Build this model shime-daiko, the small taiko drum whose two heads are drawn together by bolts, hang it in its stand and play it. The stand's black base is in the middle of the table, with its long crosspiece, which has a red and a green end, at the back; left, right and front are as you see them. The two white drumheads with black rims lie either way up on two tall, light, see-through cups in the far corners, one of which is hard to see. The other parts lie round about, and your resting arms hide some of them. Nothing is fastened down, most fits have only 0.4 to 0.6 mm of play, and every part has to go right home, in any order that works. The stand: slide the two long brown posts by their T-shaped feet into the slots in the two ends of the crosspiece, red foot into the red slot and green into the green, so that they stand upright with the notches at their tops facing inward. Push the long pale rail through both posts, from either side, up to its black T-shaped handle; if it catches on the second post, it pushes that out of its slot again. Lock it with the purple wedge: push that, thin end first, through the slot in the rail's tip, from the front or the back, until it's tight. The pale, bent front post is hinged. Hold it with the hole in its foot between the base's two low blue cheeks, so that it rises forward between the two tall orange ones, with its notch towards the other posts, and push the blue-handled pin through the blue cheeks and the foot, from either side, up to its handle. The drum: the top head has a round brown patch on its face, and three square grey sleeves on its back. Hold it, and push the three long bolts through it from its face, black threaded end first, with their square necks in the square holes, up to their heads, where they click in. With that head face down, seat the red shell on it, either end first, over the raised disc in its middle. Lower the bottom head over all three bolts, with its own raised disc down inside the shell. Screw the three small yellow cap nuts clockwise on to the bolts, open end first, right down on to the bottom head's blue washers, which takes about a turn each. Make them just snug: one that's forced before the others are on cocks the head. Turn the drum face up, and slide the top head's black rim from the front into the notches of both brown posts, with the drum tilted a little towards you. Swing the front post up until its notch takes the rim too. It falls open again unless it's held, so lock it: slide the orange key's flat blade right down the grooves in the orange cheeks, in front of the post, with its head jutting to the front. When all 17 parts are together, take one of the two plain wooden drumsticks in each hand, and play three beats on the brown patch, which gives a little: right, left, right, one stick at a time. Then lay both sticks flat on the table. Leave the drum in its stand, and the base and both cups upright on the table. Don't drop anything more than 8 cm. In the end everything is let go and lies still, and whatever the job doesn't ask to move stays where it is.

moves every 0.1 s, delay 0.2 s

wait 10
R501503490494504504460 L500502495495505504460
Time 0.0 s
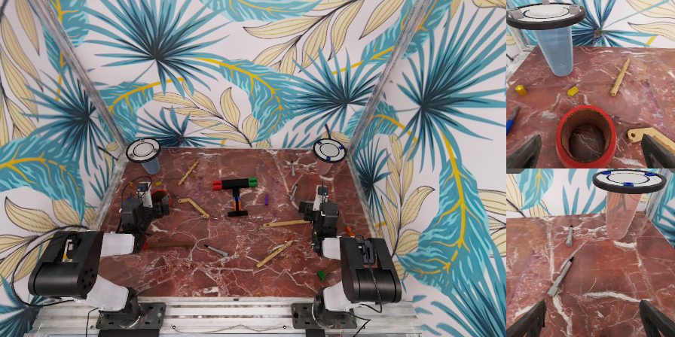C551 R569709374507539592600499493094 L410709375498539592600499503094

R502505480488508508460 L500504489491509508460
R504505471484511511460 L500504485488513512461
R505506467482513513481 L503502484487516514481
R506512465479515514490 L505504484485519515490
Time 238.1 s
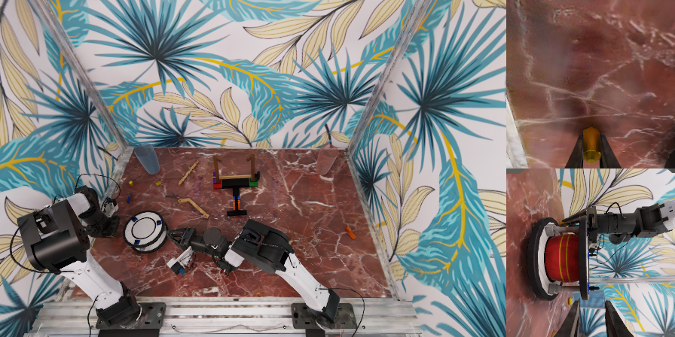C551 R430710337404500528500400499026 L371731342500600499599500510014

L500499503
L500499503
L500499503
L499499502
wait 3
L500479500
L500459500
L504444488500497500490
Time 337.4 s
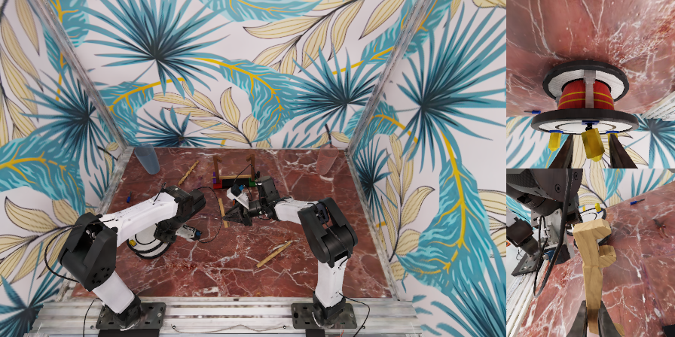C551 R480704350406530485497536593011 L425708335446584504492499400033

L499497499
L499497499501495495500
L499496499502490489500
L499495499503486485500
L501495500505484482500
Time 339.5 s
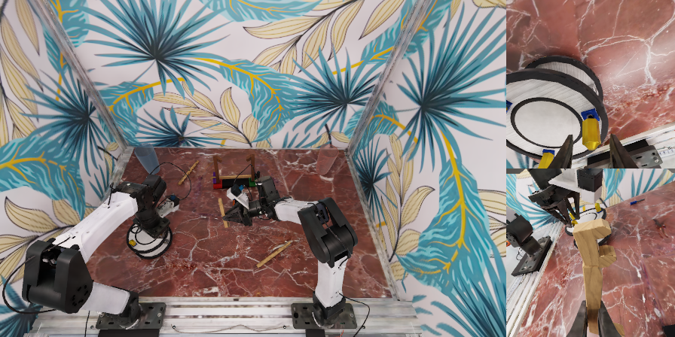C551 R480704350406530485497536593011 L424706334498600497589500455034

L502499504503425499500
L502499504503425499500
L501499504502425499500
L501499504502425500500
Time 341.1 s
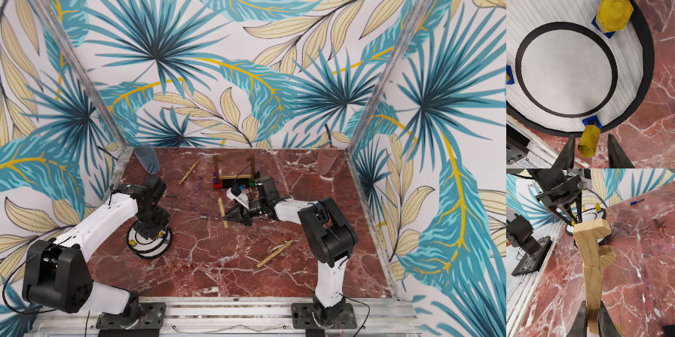C551 R480704350406530485497536593011 L425707335501600499557501582030

hold
hold
hold
hold
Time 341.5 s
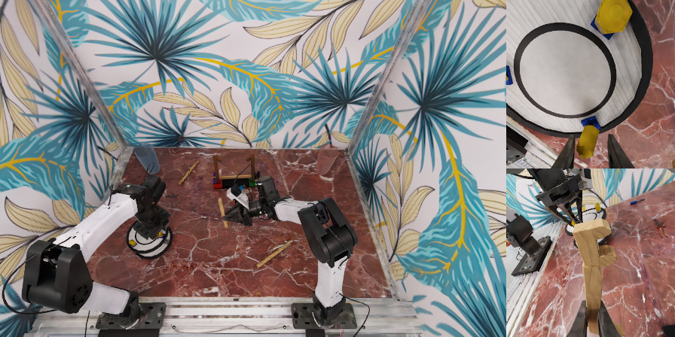C551 R480704350406530485497536593011 L425707335501600500556500583030

hold
L500500499500501501488
L500500499500501501488
L500500499500501501493
hold
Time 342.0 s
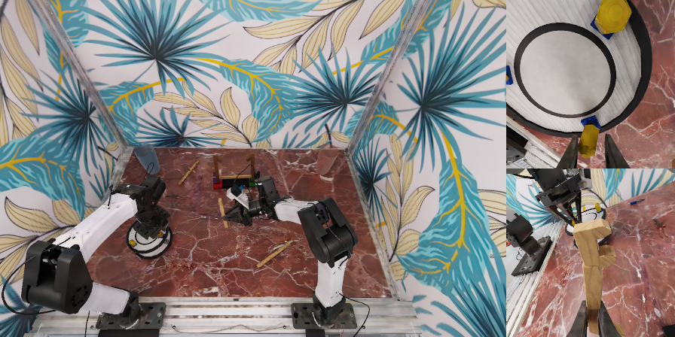C551 R480704350406530485497536593011 L425707335501600500556500583021

hold
hold
L499500500500500500481
L499500500500500500481
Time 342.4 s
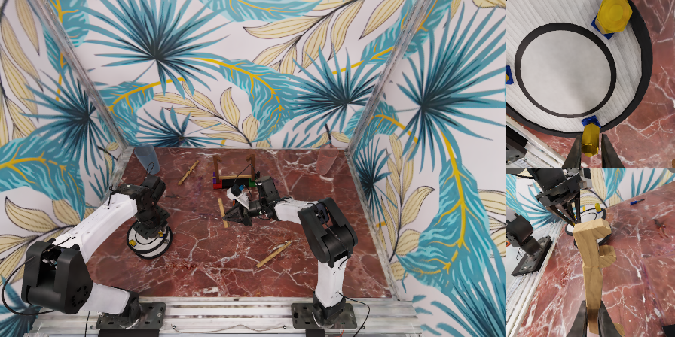C551 R480704350406530485497536593011 L425707335501600500556500583018

L499500500500500501485
L500500500500500500486
L499500500500500500486
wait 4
L500500500500523500490
L500501500500546501490
L500503500500565501490
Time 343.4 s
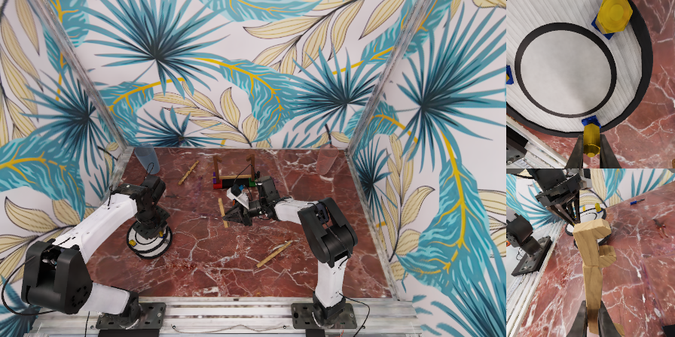C551 R480704350406530485497536593011 L425707335501600500558500582014

L500505500500575501490
L500506500500580500490
L500506500500583500490
L500505500500584500490
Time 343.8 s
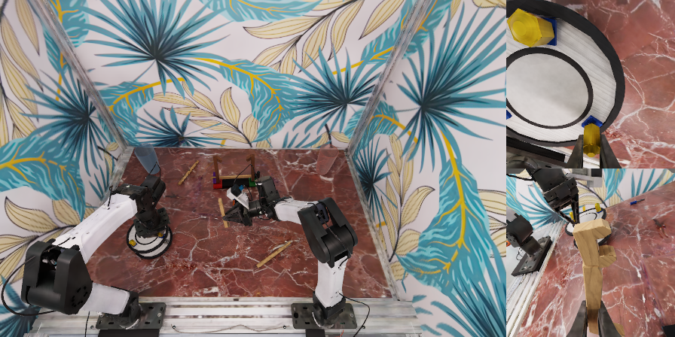C551 R480704350406530485497536593011 L424707335501600500592500539014

L500505500500584500490
L500504500499585501490
L501504500499585501490
L501505500499585500490
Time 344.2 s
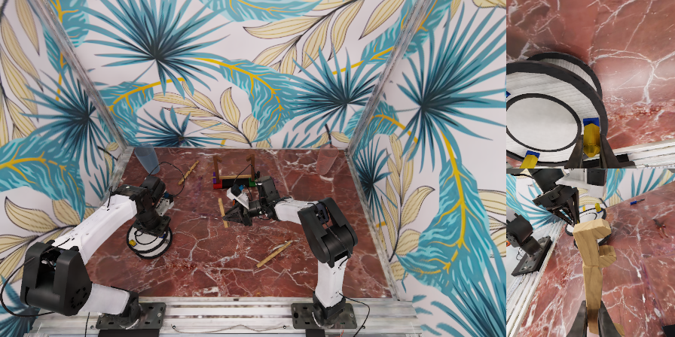C551 R480704350406530485497536593011 L424708335500600500592500462014

L501507500499585500490
L501508500499585500490
L501508500499585500490
L501507499499585500490
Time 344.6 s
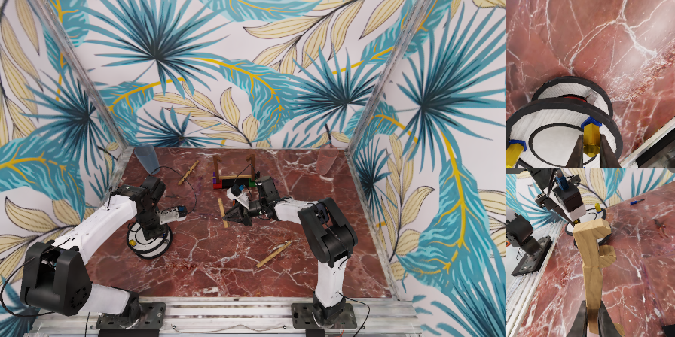C551 R480704350406530485497536593011 L424708335500600501537501407014

L501506499499585500490
L501505499498562500490
L501505499498539500490
L501505499498520500490
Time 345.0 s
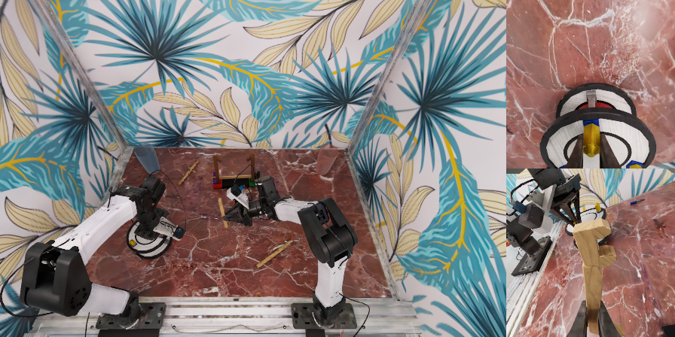C551 R480704350406530485497536593011 L424708335500600502460501408014

L501506499498510500490
L501508499498506500490
L501509499498503500490
L500500500500500500490
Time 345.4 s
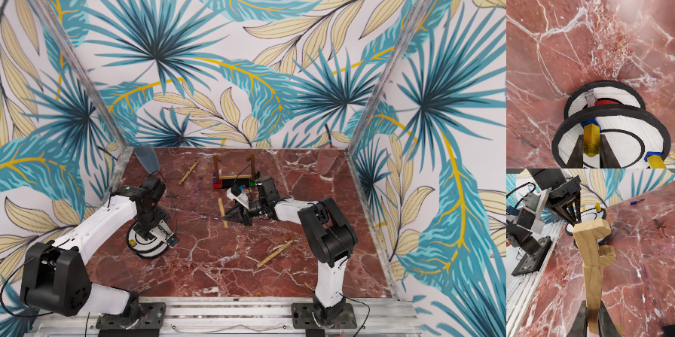C551 R480704350406530485497536593011 L424708336500600502440501420014

L500500500500500500490
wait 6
L500500500500500500514
L500500500500500500512
L500500500500500500510
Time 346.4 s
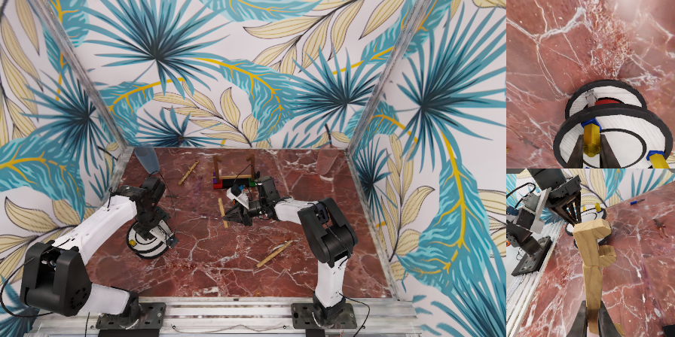C551 R480704350406530485497536593011 L424708336500600502439501421015

hold
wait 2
L501500500500480499500
L501500500500460499500
L501500500500443499500
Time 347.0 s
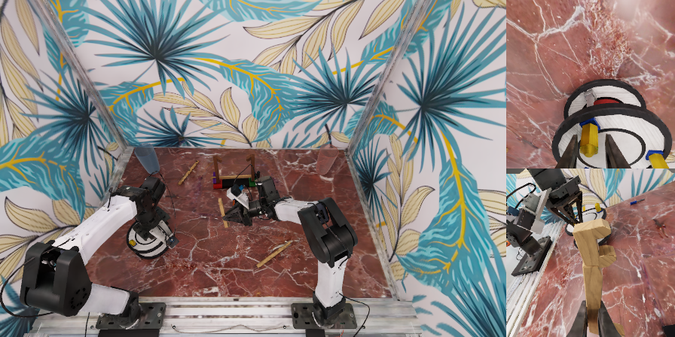C551 R480704350406530485497536593011 L424708336499600502440501420025

L501500500500434499500
L500500500500430499500
L500500500499428500500
L500500500499427500500
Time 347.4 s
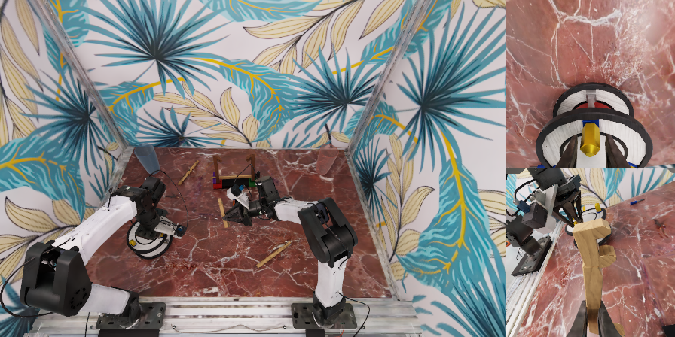C551 R480704350406530485497536593011 L424708335499600502484502401025

L500500500499426500500
L501500501499426500500
L501500501499426500500
L501499502499426500500
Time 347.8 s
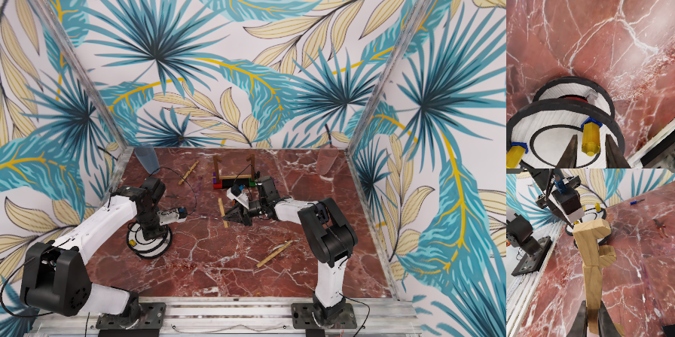C551 R480704350406530485497536593011 L423708335499600501550501414025

L501499503499426500500
L501498503500446500500
L502498504500466500500
L502497505501482500474
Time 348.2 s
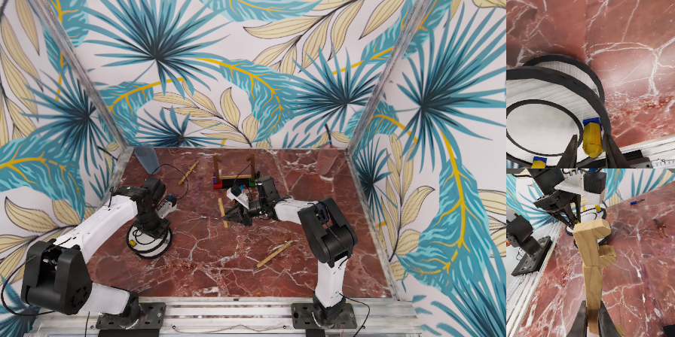C551 R480704350406530485497536593011 L423709334499600499593501464025

L502497504501490500474
L501497505501494500486
L501497505501497500486
L501497505501499501486
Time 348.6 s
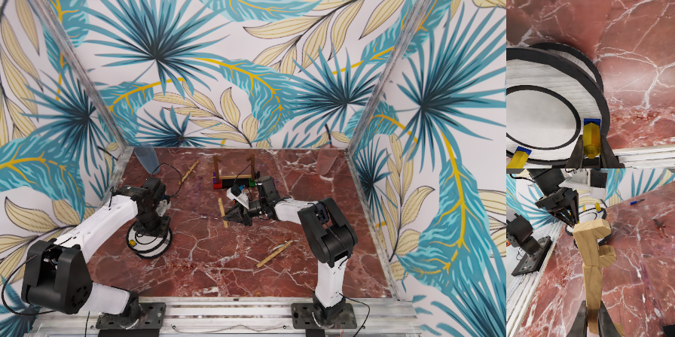C551 R480704350406530485497536593011 L424709334500600499599500485014

L501497504
L501498504
L500498503
L500498502
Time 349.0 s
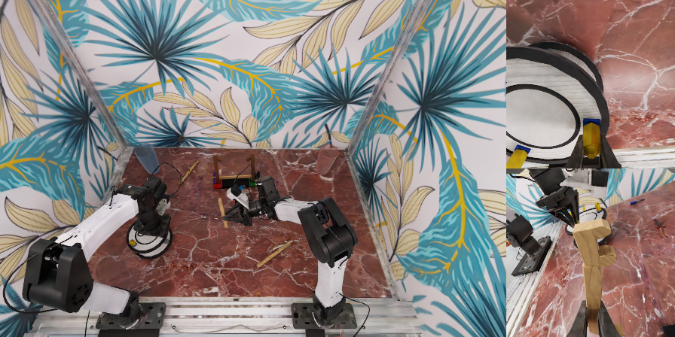C551 R480704350406530485497536593011 L424709334499600498599500487014

hold
hold
hold
hold
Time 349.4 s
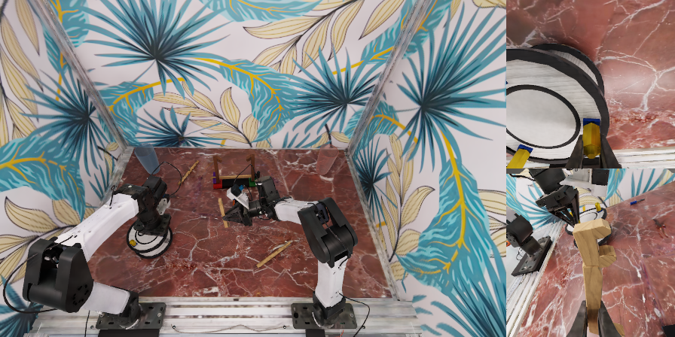C551 R480704350406530485497536593011 L424708335499600499599501487014

L500502501
L500503501
L500503501500523499490
L500503501500546499490
L500503500499565499490
L500503500499575500490
L500503500499580499490
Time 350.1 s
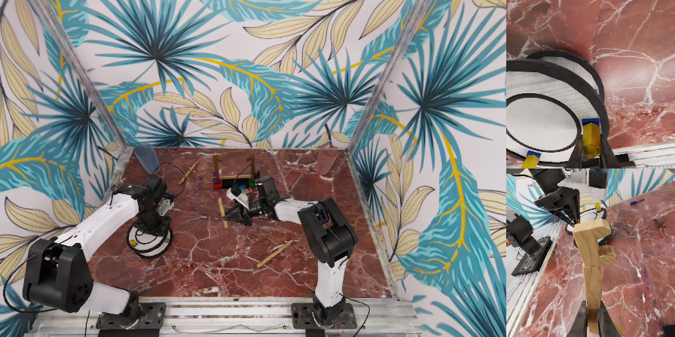C551 R480704350406530485497536593011 L424708335499600499594501465014

L500503500499583499490
L501503500499585499490
L501503500499585499490
L500503500499585499490
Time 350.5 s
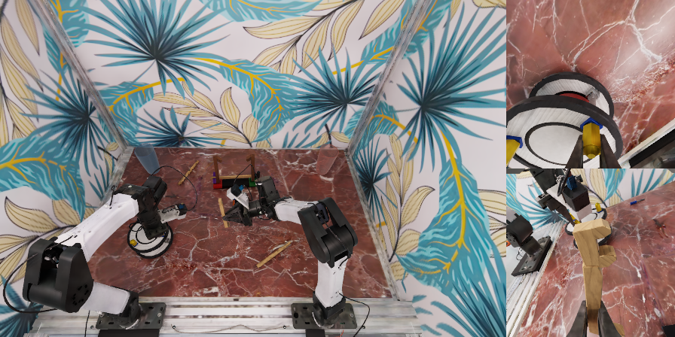C551 R480704350406530485497536593011 L424708335498600500545501411014

L500503500499585499490
L500503499499563499490
L500503499499539499490
L500503499500520499490
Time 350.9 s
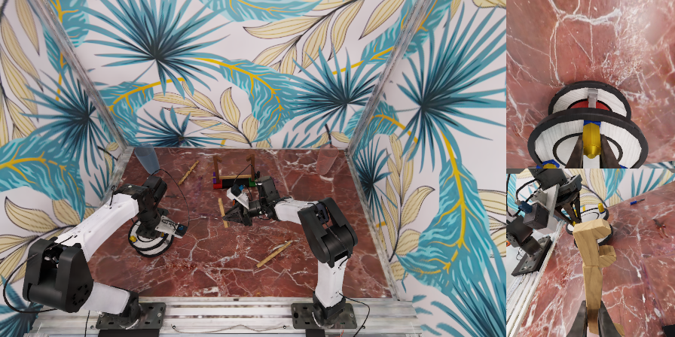C551 R480704350406530485497536593011 L424708336497600500469499405014

L500503499500510499490
L500503499500506499490
L500503499500503499490
L500503498
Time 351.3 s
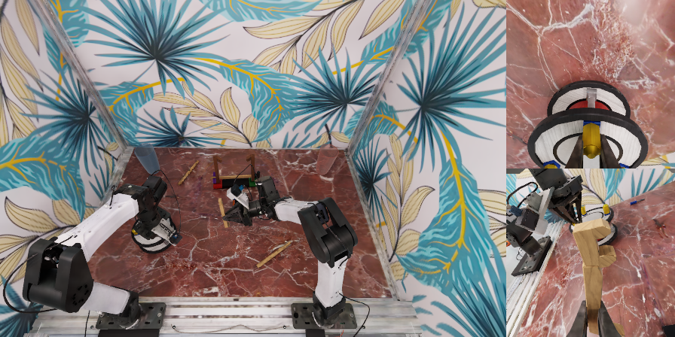C551 R480704350406530485497536593011 L424708336497600500447499415014

L500503498
L501503497
L501502497
L501502497
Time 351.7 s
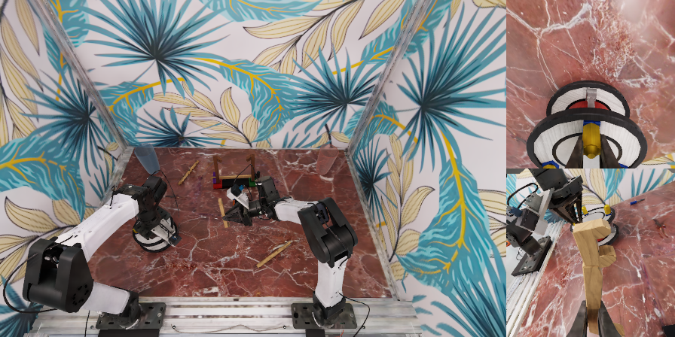C551 R480704350406530485497536593011 L424709336498600501444499417014

L500501498
hold
hold
hold
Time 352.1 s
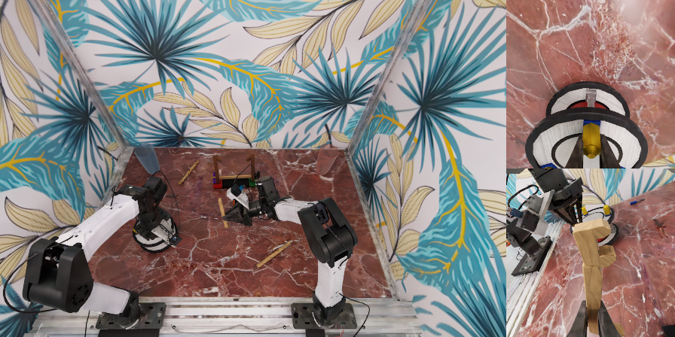C551 R480704350406530485497536593011 L424709336498600500444499417014

L500499499499500500514
L500499499499500500514
L500499499499500500512
hold
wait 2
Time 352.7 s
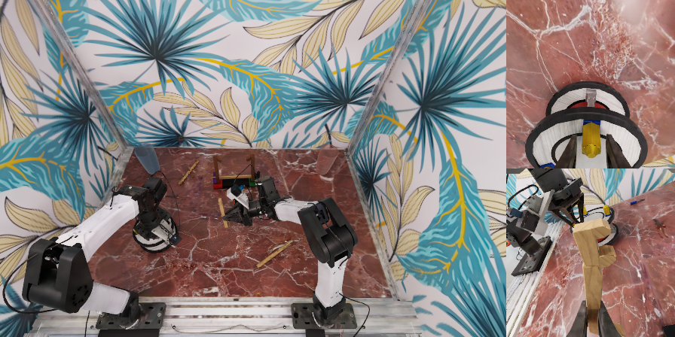C551 R480704350406530485497536593011 L424709336498600501444500417027

L502498498
L505498497499500499500
L506497497
L505497498500480499500
L505497499500461499500
L504497500500444499500
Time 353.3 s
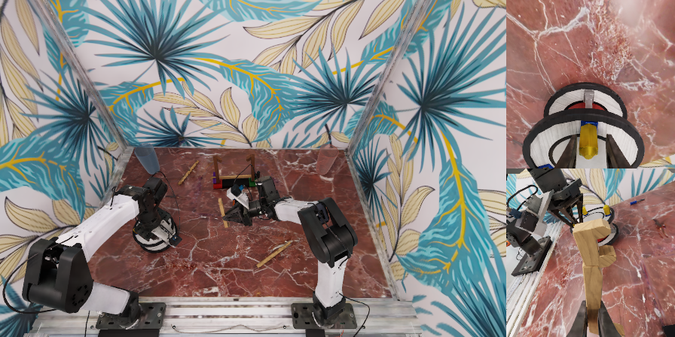C551 R480704350406530485497536593011 L424709335498600499446498416027

L504498501501436499500
L504498501501432499500
L504497502501430499500
L504498502501449499500
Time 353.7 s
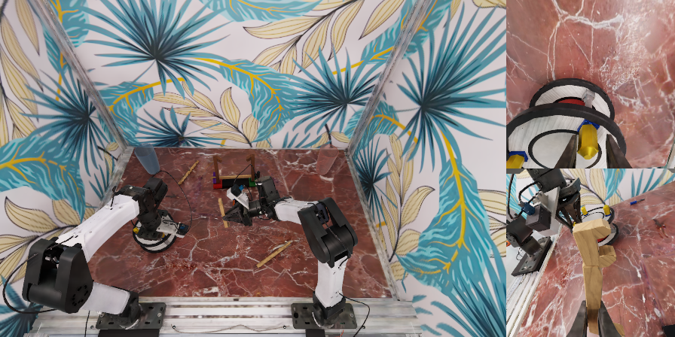C551 R480704350406530485497536593011 L424709334498600498493498400027

L504498502501468499500
L503497502501484499500
L503498502501492499500
L503498503501496499500
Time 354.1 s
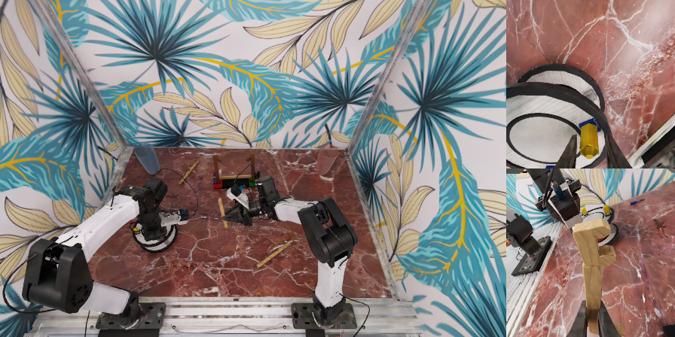C551 R480704350406530485497536593011 L424709334499600498540499408027

L503497503
L503498503
L503498503
L502498502
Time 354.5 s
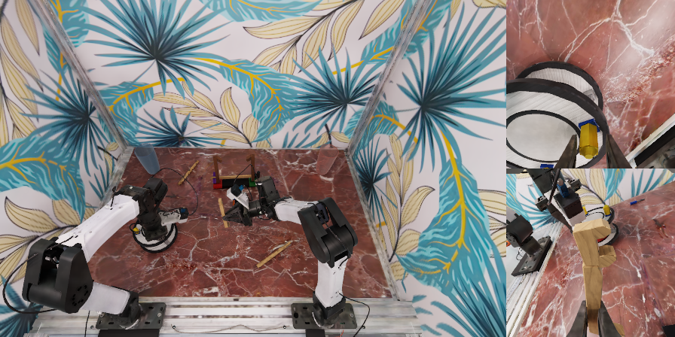C551 R480704350406530485497536593011 L425709334499600498545498411027

L501499502
hold
hold
hold
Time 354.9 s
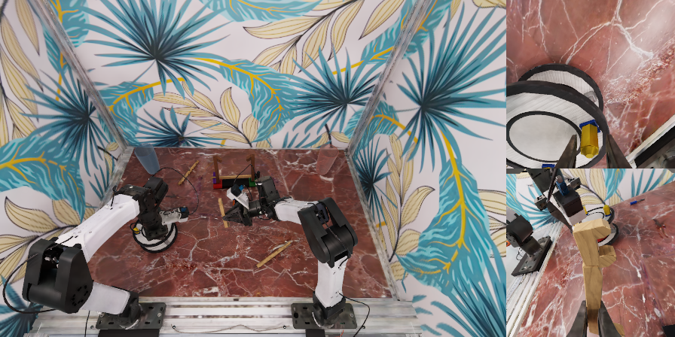C551 R480704350406530485497536593011 L425709334500600498545499411027

L500500501501501500473
L500500501501501500473
L500500501501501500486
L500500501501501500486
L500500501500501500486
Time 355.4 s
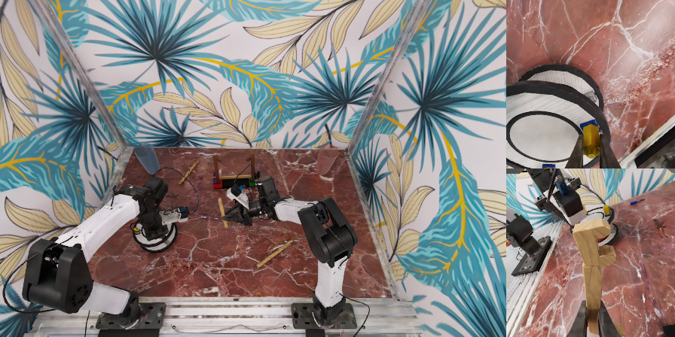C551 R480704350406530485497536593011 L425709334500600499545499411014

L500501501
L500502501
L500502501501507500490
L500502500501515500490
L500502500500521500490
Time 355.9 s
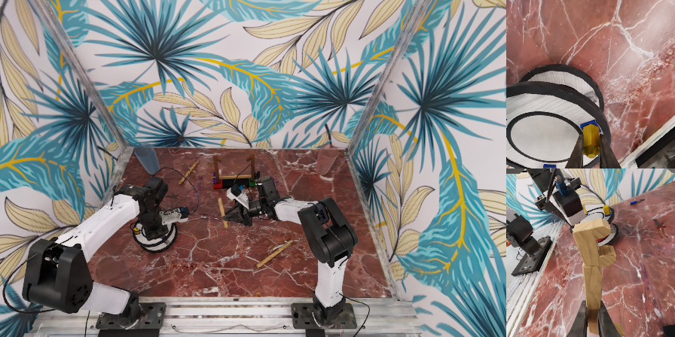C551 R480704350406530485497536593011 L425709335500600499544499410014

L500502499500524500490
L499502499500526500490
L500502499500526500490
L500502499500527500490
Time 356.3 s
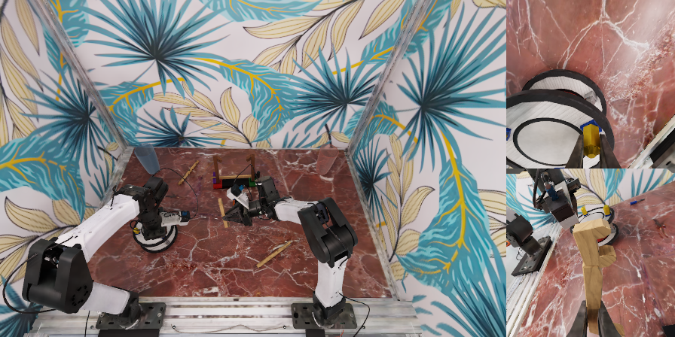C551 R480704350406530485497536593011 L425709335500600499527499404014

L499502499500527500490
L499502499500520500490
L500502499500512500490
L500502499500506500490
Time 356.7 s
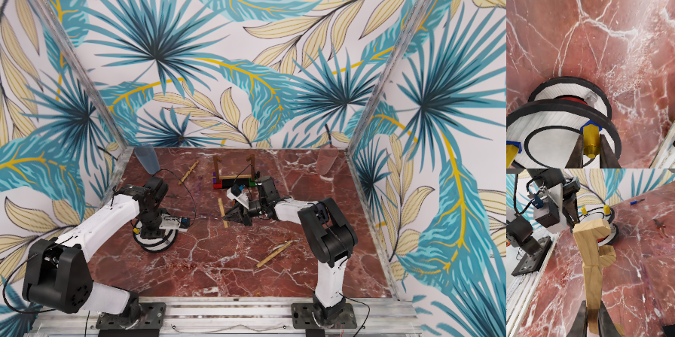C551 R480704350406530485497536593011 L425709335500600499502499400014

L500502499500503500490
L500502499
hold
L500502499
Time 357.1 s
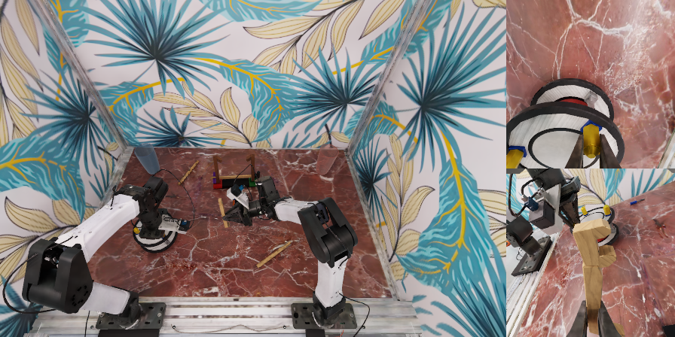C551 R480704350406530485497536593011 L425709335500600499495499400014

L499502499
L499501498
L499501498
hold
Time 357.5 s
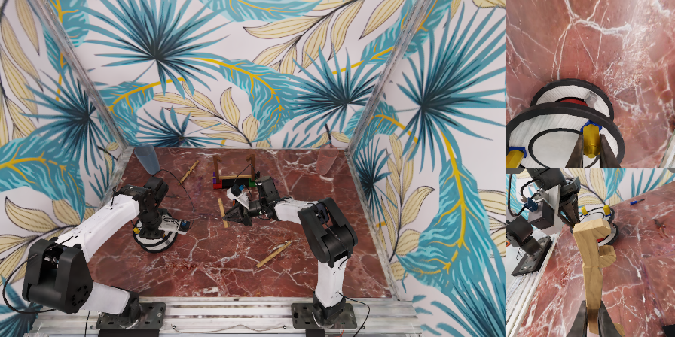C551 R480704350406530485497536593011 L425709335500600499494499400014

hold
hold
L500501500500500500516
L500500500500500500516
L500500500500500500514
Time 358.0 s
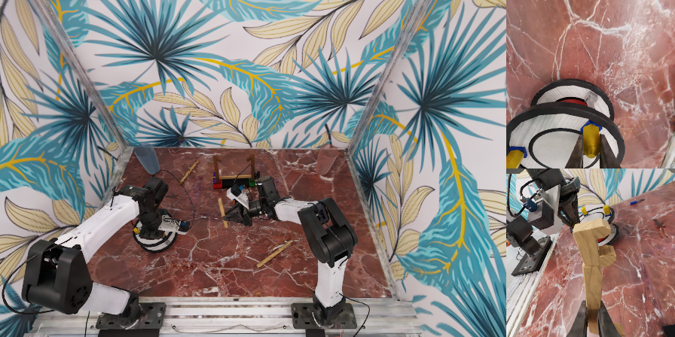C551 R480704350406530485497536593011 L425709335500600500494500400015

hold
L499493498
L500487498
L499480498
L500475500
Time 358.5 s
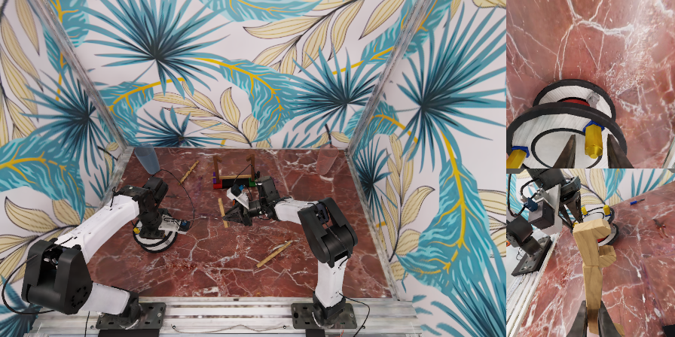C551 R480704350406530485497536593011 L425709335500600500494500400029

L491473509503493497500
L482474516505486494500
L475475521506480492500
L474475524508478491500
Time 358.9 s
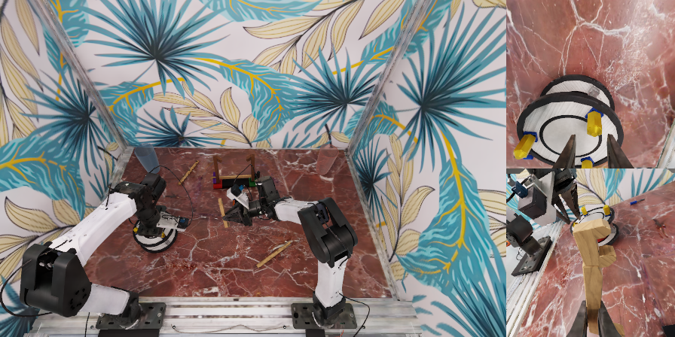C551 R480704350406530485497536593011 L424703336501600502496502400029

L476476525509478490500
L477476527509477489500
L477476530511476489500
L477476532511476489500
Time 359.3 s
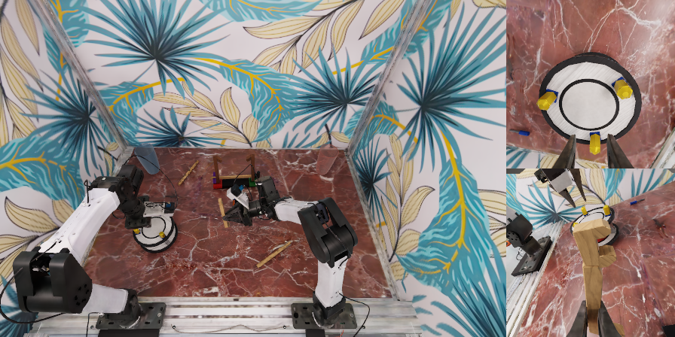C551 R480704350406530485497536593011 L414698342507599510519508402029

L475482534511476489500
L474485536511476489500
L473493538511476489500
L472497540512476489500
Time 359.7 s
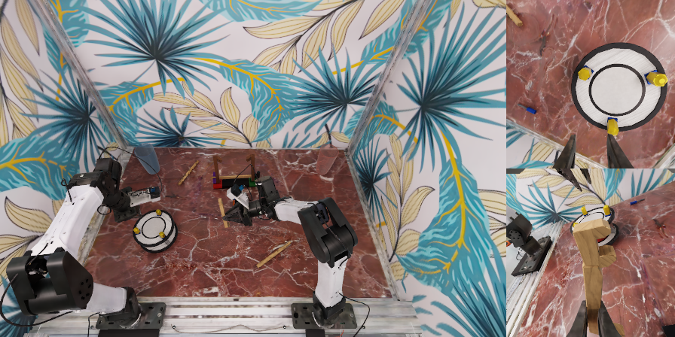C551 R480704350406530485497536593011 L406692349511597521543514411029

L472504540513475489500
L472509541514475489500
L474516538514475489500
L475522536513475489500
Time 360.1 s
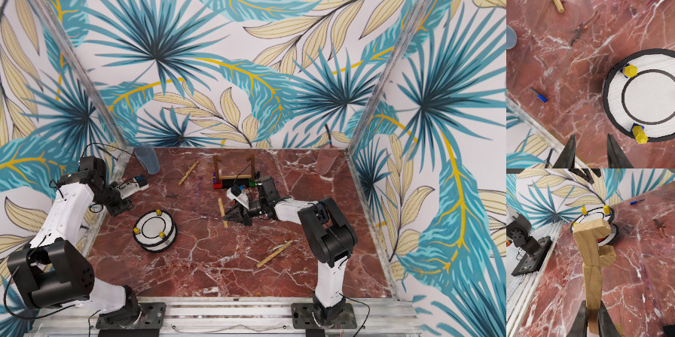C551 R480704350406530485497536593011 L397693357513594532565516426029

L474524536514475489500
L473522538515474489500
L472522538516474490500
L472521538516474490500
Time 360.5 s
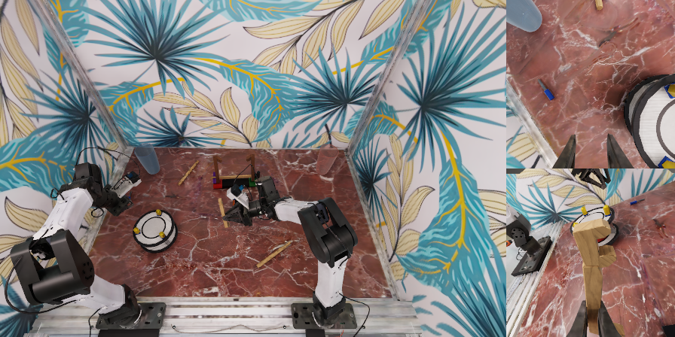C551 R480704350406530485497536593011 L390702363513590542582514445029

L472521538516474491500
L470520538517474491500
L477510532514481494500
L477507530514482495500
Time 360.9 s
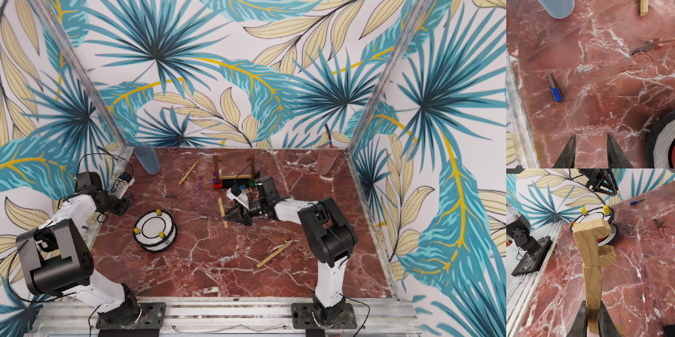C551 R480704350406530485497536593011 L384712369509585552594510468029

L478505529514483496500
L477509526513483495500
L480508520510486496500
L480503519509488498500
